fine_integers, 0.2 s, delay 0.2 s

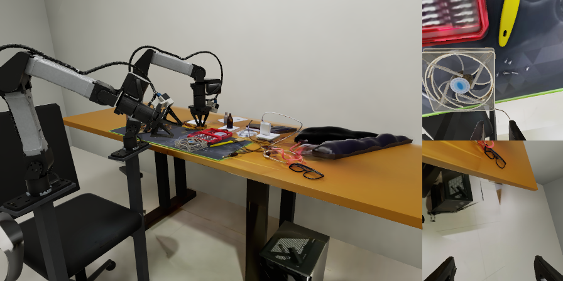R 368 26 218, 74 44 -51, 66 -34 67, 76. L 269 422 127, 2 1 -100, 92 -40 2, 24. Camera 855 -764 486, -39 87 -32, 91 41 0
36783,2583,21834,19554,16928,14611,7590,26945,42227,12744,26217,17259,411,2410

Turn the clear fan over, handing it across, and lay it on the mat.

36784,2720,21736,19519,16960,14616,7644,26394,42035,12552,26242,17277,-47,2305
